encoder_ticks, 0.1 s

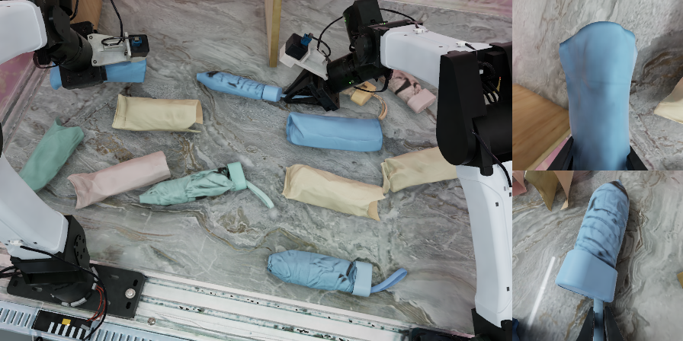R joints 25 144 110 -37 -51 -61, 421 38 14, -15 79 -60, 99 12 -9, 8. L joints 14 92 57 -28 4 83, 366 389 78, 46 6 -89, -83 -34 -45, 37. Camera -120 4 706, 47 9 -88, 19 -98 1
2334,3691,3298,1629,1472,1356,8,2212,3094,2701,1727,2091,2993,37

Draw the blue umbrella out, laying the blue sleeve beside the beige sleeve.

2333,3692,3303,1619,1464,1355,0,2273,3080,2619,1820,2147,2967,0
